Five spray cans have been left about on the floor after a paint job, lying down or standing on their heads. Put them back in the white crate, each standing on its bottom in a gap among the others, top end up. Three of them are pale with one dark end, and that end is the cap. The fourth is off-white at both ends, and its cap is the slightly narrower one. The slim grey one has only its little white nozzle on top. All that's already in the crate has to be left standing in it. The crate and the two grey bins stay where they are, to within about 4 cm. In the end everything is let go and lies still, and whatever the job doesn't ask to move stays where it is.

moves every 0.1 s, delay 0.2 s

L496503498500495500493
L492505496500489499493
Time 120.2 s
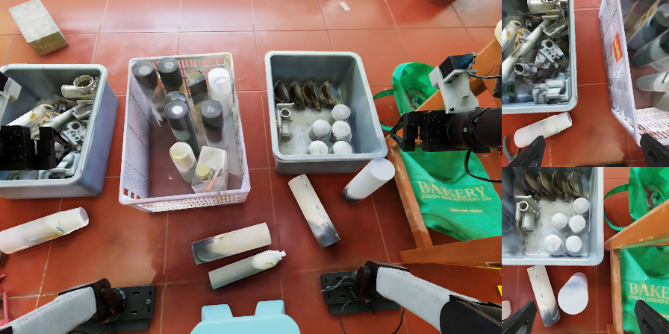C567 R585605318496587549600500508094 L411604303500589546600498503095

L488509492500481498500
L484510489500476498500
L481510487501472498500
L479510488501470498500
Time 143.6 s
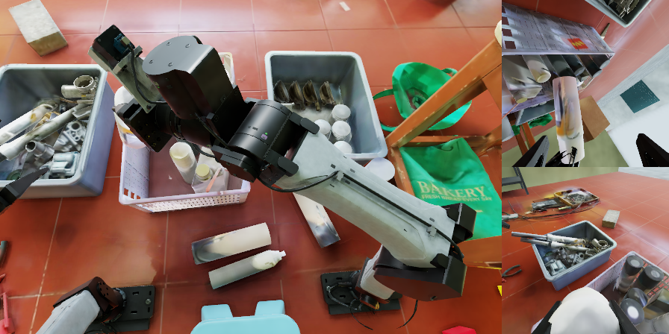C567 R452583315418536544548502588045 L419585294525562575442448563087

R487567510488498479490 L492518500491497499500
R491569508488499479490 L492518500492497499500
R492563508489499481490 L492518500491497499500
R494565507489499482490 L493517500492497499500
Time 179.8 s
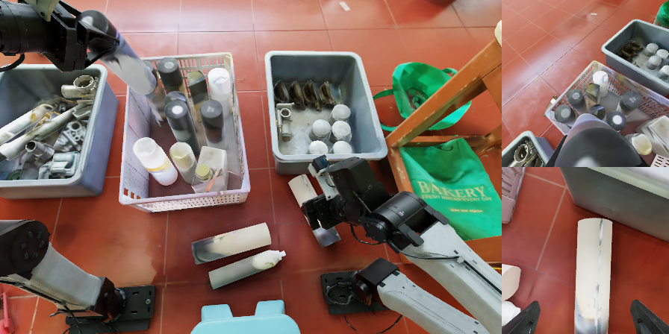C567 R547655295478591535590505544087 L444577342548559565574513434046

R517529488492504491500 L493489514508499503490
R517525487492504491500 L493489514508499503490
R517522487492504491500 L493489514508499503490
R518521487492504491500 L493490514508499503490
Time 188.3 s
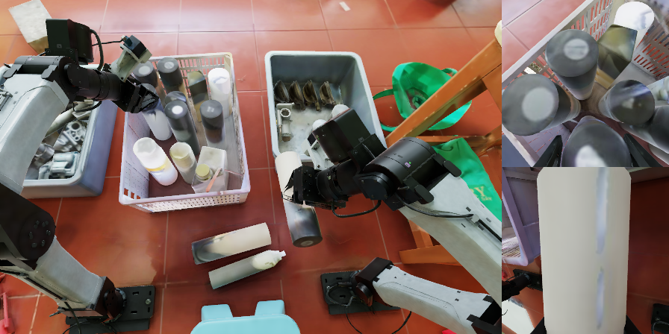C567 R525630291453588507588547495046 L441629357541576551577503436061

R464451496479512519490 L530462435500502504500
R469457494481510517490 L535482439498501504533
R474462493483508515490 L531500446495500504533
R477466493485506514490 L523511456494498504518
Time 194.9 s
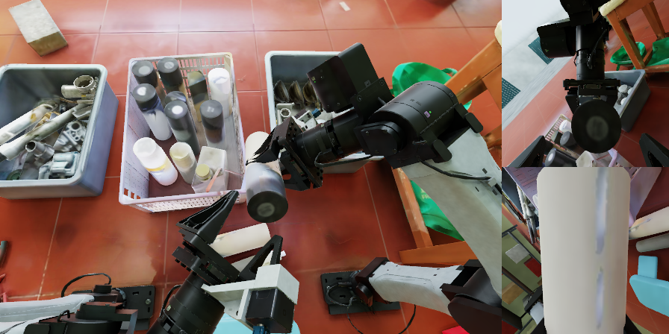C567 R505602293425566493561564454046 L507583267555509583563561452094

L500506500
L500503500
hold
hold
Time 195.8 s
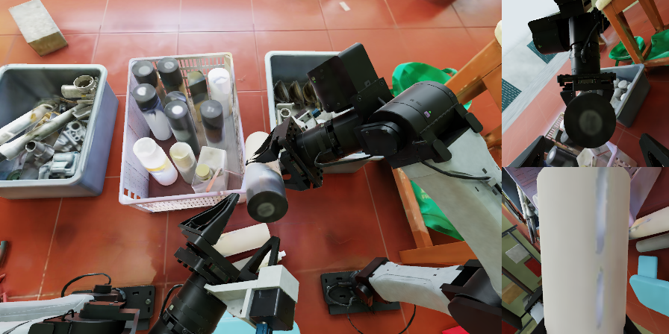C567 R505602293425566493561564454046 L506586268554511583561564453088

L516502520
L515498516
L514496513501503498500
L512494510501502498500
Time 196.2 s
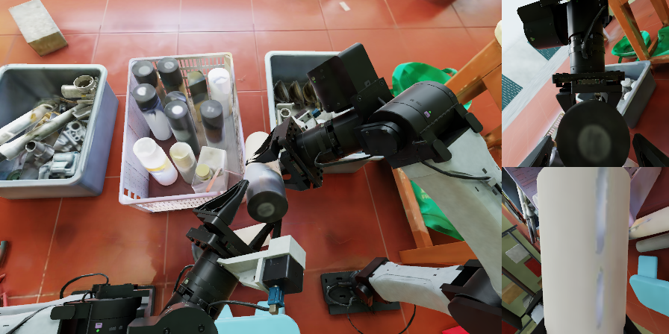C567 R505602293425566493561564454046 L509589275552512585561564453080

L511493508501502498500
L508490504501502497460
L505487502502502496460
L503485500502501496460
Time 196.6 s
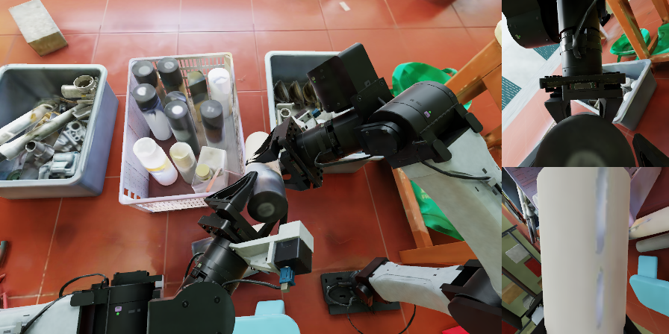C567 R505602293425566493561564454046 L512591279552514584560565452061

R498498502 L506489497501503497460
R498498502 L506489497501503497460
R498498502 L506489497501503497460
R499498502501501501540 L505484497502503495490
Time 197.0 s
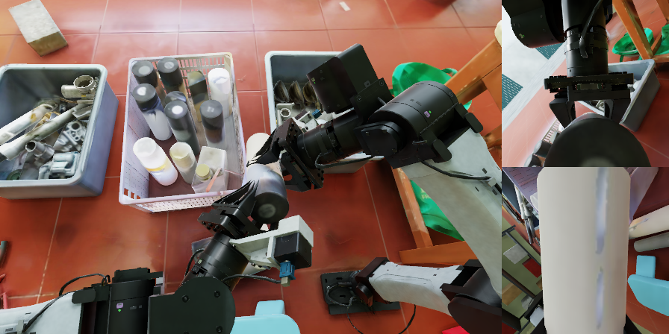C567 R506603293426567493562564454046 L511590279551513585561564454046

R498498502501501501540 L505479497502503494490
R499499502501501501536 L504475497503503492490
R502504500 L500469498503501490490
R504507500498502497500 L498464499504500488490
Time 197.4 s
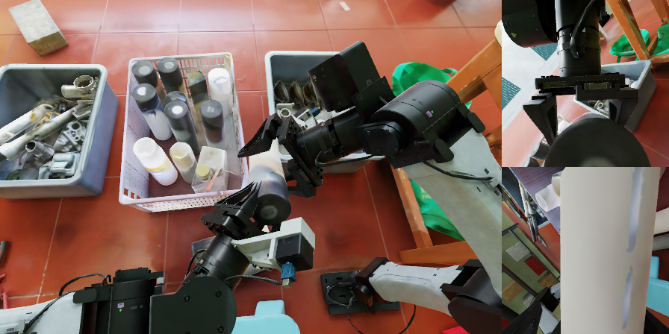C567 R505600293424564493560567456086 L513591279553514583559565452046

R504507500498502496500 L497461500504499486490
R516498500498502496500 L497461500504499486490
R527488501498502496500 L497462499504499487490
R537482500500499496500 L483462504500496486490
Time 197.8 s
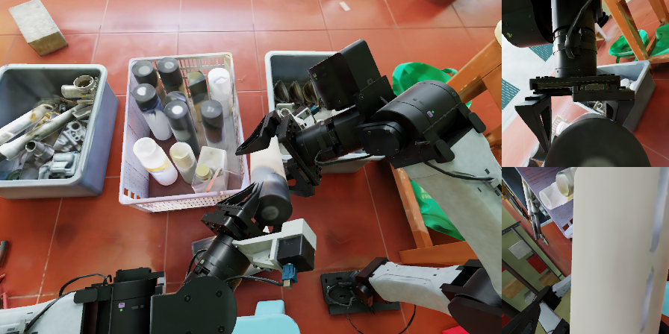C567 R504599293423563493559568457087 L513590279554513583560564452046

R541481499501497495500 L469464508496492486490
R531493495500496494500 L470465508496493486490
R517510487499491492500 L462461514495489484490
R506523482499488490500 L458460518494487483490
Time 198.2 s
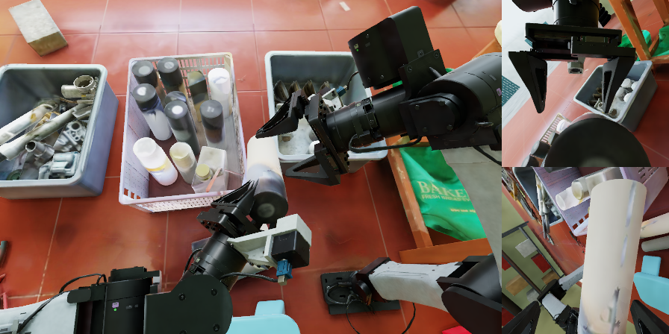C567 R514587296421561499557573461087 L509589280551515585562562452046

R500524483502486490500 L454462522492485483490
R498525484504485491500 L452462525492484482490
R499528486506485490500 L453462526492484482490
R500530489506486489500 L458465524492485483490
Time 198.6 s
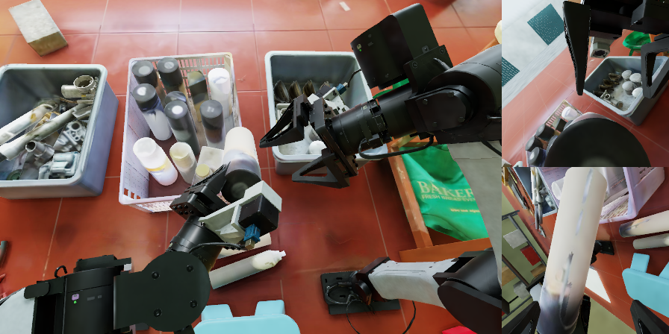C567 R512589291423563490563572472087 L498585287541519589572553455046

R500533489507486488500 L461466524492486484490
R501534490508486488500 L464468525492487484490
R502534491508487488500 L469472524493488486490
R502533492509486489500 L471476524493488486490
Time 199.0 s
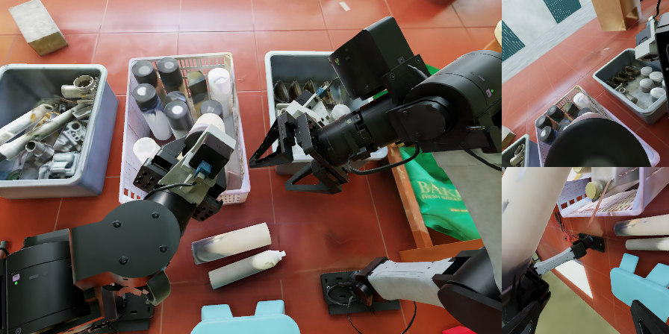C567 R509593286427567484569572489087 L486579296527525593584541464046

R502532492510485489500 L471477525492489486490
R503531493509487489500 L473476523494489487490
R503532492510486489500 L472474523494489486490
R503534493510485489500 L472474523494489486490
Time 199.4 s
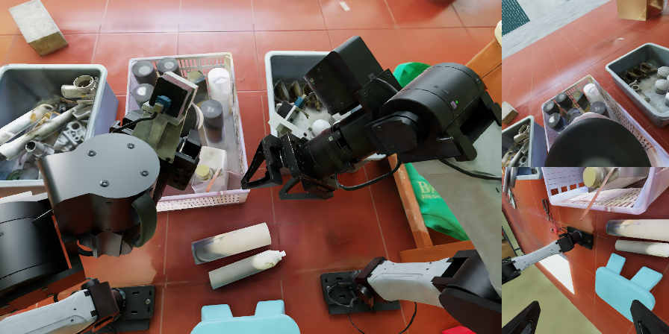C567 R507598281433571479571570507087 L476577306515535593591531473046

R504532493509486489500 L474475522495489487490
R505532493510486489500 L473477523495488487490
R505533493510485489500 L473480523495488487490
R506533494509486489500 L474481522496489488490
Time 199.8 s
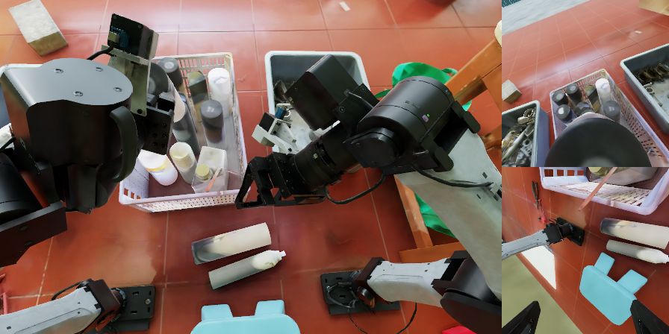C567 R505602277439575476571566525087 L467575315506543590596521483046

R506532494510485489500 L472483523496489488490
R506533495511485489500 L472484523496489487490
R506532495510486489500 L475484522497490488490
R507533495510485488500 L475487523497489488490
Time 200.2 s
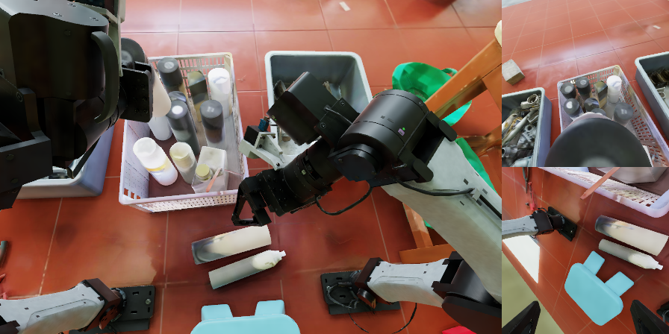C567 R504607273445579474567561542087 L458574324498553585599512495046

R507534495511483488500 L474491523496489488490
R508532495509486488500 L478491520498490490490
R508534494510484488500 L479495519498491490490
R508535494512482488500 L481498518498492490490
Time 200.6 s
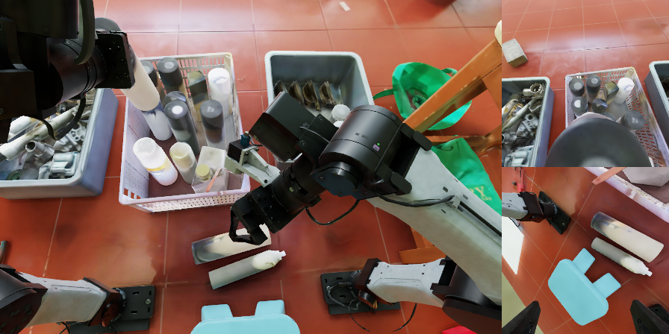C567 R502612269452583473561554558087 L449575333492561579600503508046

R508537492513478487500 L487493513500494492490
R508538492514477487500 L492489508503496495490
R509538494514477487500 L500486501505499497490
R510537494514477487500 L501483499507500497490
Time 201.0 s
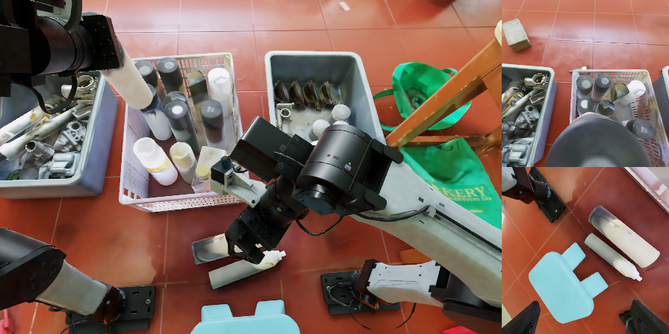C567 R501618264461588473549545575087 L443578338489567573599498516046

R511536495515476487500 L502481501508500498490
R511536495515476487500 L501480501508500498490
R512536496515476487500 L501479501508500498490
R512536497515476486500 L501479501509499498490
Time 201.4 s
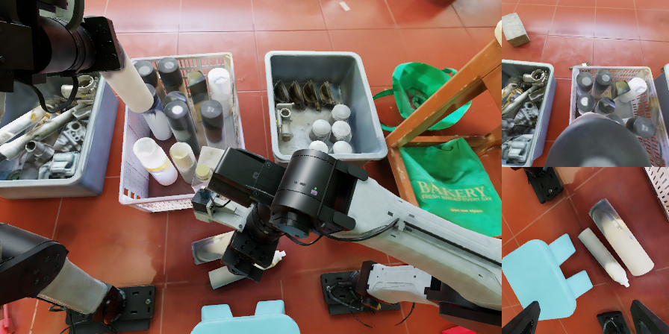C567 R500625259471593475530533589087 L443579337490569572599498515046

R512537498515476486500 L501479502509500498490
R512537497515476486500 L501480503509499498490
R513538498515476486500 L500479503509499498490
R513537499515476487500 L501480503509500498490
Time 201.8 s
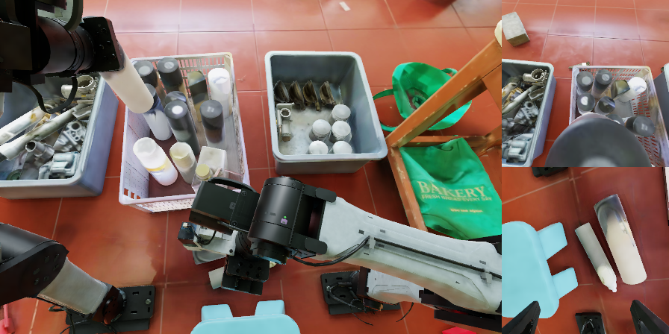C567 R499632255481596481508521597087 L443579337490569572599498515046

R513541500515475487500 L501479503509500498490
R513544500515475486500 L501479503509500498490
R513548502514479487500 L501479503509500499490
R513548505513483488500 L501479503509500499490
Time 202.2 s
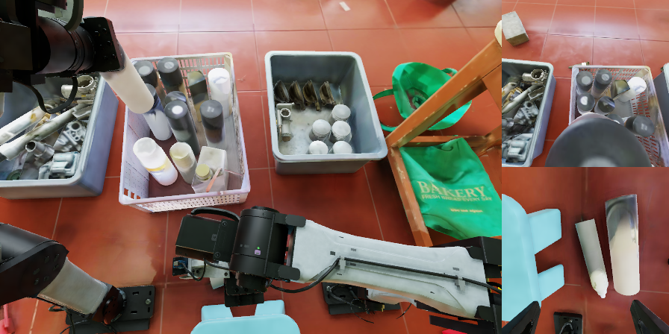C567 R499640252489599487487512598087 L444579337490569572599498515046

R513544507511487490500 L501479503509500499490
R512536508510490491500 L501479503509499499490
R513531509508494492500 L501479503509499499490
R514527509507496492500 L500479503509499499490
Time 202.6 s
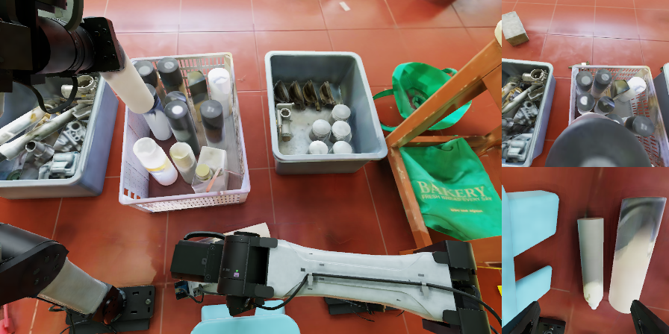C567 R499653250496600494469505595087 L444579337491569572599497515046

R516525509506498492500 L499481503508499499490
R517524508505499491500 L499482503508499499490
R518523508505499491500 L499482503508499499490
R519523507505499491500 L500482503508499499490
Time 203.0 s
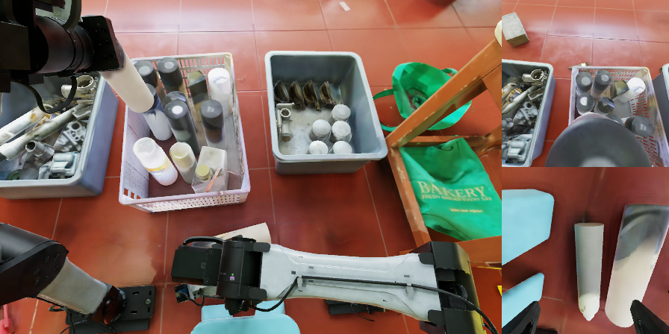C567 R498657250495600495467503594087 L444579337491568572599497515046

R520523507505499491500 L500482503508499499490
R520522507505499490500 L499482503508499499490
R519518507505499490500 L499482503508499499490
R520516507505499490500 L499482503508499499490
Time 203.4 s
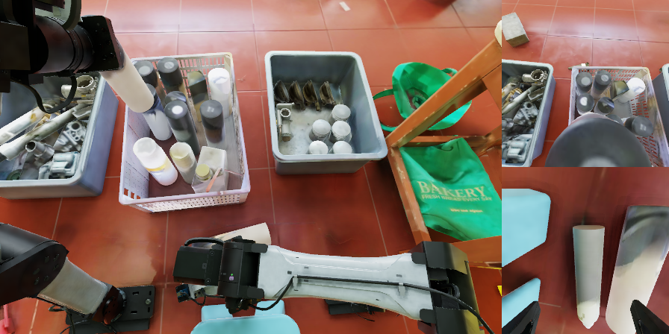C567 R498660250495600495467503594087 L444579337491568572599497515046

R521514507504499490500 L500482503508499499490
R522513507504499490500 L500482503508499499490
R522513507504500490500 L499483503507499499490
R522513507504500490500 L499484502507499499490
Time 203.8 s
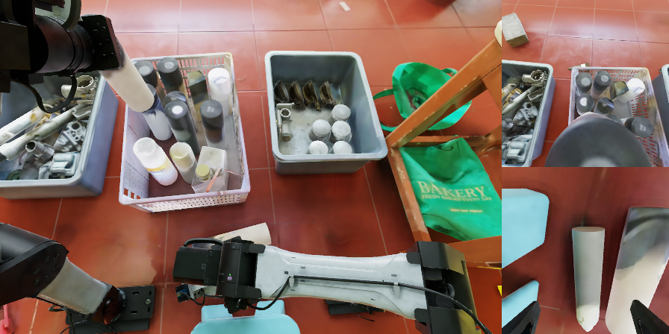C567 R497661250494600496466502594087 L444578337491568573599497515046

R522513507504500490500 L499484502507499499490
R523513507504500490500 L499487502506499500490
R523513507504500490500 L499488501505499500490
R523513507504500490500 L499488501505499500490
